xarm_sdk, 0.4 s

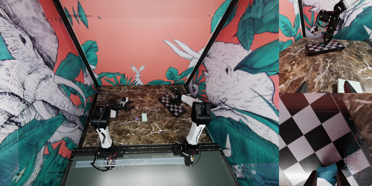R 431 -297 52, 32 1 -95, 2 -100 0, 26. L 358 119 161, 17 -99 -1, -98 -17 3, 54. Camera -116 87 906, 63 -3 -77, -4 -100 1
right.set_servo_cartesian([430.8, -296.9, 52.3, 180.0, -18.6, 1.3])
right.set_gripper_position(230)
left.set_servo_cartesian([357.8, 119.2, 161.4, 105.0, -88.5, -5.1])
left.set_gripper_position(479)

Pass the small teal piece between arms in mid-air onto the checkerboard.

right.set_servo_cartesian([429.1, -296.9, 49.1, 180.0, -18.1, 1.3])
right.set_gripper_position(0)
left.set_servo_cartesian([357.9, 119.2, 161.5, 104.8, -88.5, -4.9])
left.set_gripper_position(489)
